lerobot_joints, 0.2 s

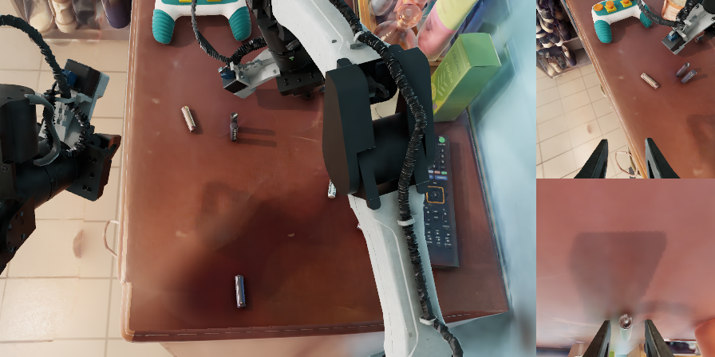R joints 18 148 129 -75 19 -78, 473 -138 14, 3 -33 -94, 99 12 -1, 30. L joints -8 69 33 -7 13 11, 326 148 123, 68 -32 -66, -42 -91 1, 34. Camera 10 -6 732, 39 -8 -92, -4 -100 7
{"right_j1.pos": 17.6, "right_j2.pos": 148.2, "right_j3.pos": 129.1, "right_j4.pos": -75.2, "right_j5.pos": 19.0, "right_j6.pos": -78.5, "right_grip.pos": 32, "left_j1.pos": -7.8, "left_j2.pos": 68.8, "left_j3.pos": 33.2, "left_j4.pos": -6.8, "left_j5.pos": 13.1, "left_j6.pos": 10.9, "left_grip.pos": 36}

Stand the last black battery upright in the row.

{"right_j1.pos": 17.4, "right_j2.pos": 148.0, "right_j3.pos": 128.9, "right_j4.pos": -75.1, "right_j5.pos": 17.7, "right_j6.pos": -78.8, "right_grip.pos": 0, "left_j1.pos": -7.8, "left_j2.pos": 68.8, "left_j3.pos": 33.2, "left_j4.pos": -6.8, "left_j5.pos": 13.1, "left_j6.pos": 10.9, "left_grip.pos": 36}
